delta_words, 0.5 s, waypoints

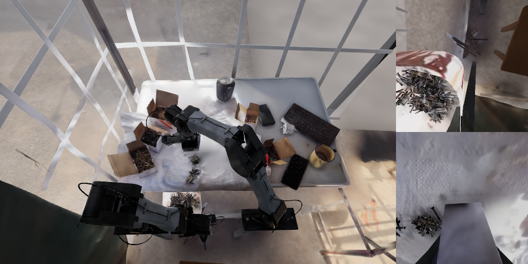R -42 847 420, 2 100 9, -9 -9 99, 44. L -45 943 114, 10 98 18, 13 17 -98, 3. Camera 906, -1 87 50, 100 1 0

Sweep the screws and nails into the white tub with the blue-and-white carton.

R right 5 up 1 away 16 tipnear 1 cw 1 close 1 L right 1 tipaway 0 close 3
